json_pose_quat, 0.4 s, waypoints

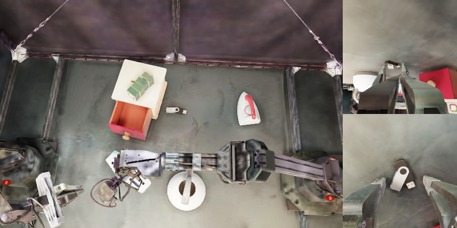R -13 119 16, -6 5 -100, 62 79 0, 59. L -69 260 80, 35 -62 -71, 87 49 0, 0. Camera -161 -22 1037, 34 2 -94, 5 -100 0
{"right": {"position": [-0.013, 0.119, 0.016], "rotation": [0.039, -0.326, -0.944, -0.014], "gripper": 0.059}, "left": {"position": [-0.069, 0.260, 0.080], "rotation": [0.330, 0.466, 0.798, -0.194], "gripper": 0.000}}

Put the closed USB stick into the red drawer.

{"right": {"position": [-0.013, 0.117, 0.013], "rotation": [0.038, -0.327, -0.944, -0.011], "gripper": 0.060}}
